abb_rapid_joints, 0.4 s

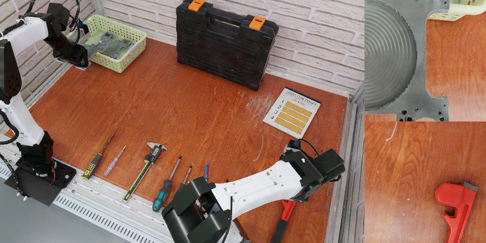R joints -44 60 47 -60 -19 -47, 197 -397 121, 41 8 -91, 18 -98 0, 55. L joints 17 91 75 -52 9 15, 360 387 138, 38 -3 -93, 0 -100 3, 41. Camera -236 -295 882, 55 25 -80, 42 -91 0
T_ROB_R: MoveAbsJ [-44.0,60.0,46.9,-59.7,-18.9,-46.8], vmax, fine, tool0;
T_ROB_R: g_MoveTo 55.2;
T_ROB_L: MoveAbsJ [16.6,91.4,74.8,-51.9,8.6,14.9], vmax, fine, tool0;
T_ROB_L: g_MoveTo 41.3;

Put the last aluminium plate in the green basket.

T_ROB_R: g_MoveTo 55.8;
T_ROB_L: MoveAbsJ [15.6,109.3,98.3,-50.0,10.9,19.0], vmax, fine, tool0;
T_ROB_L: g_MoveTo 0.0;
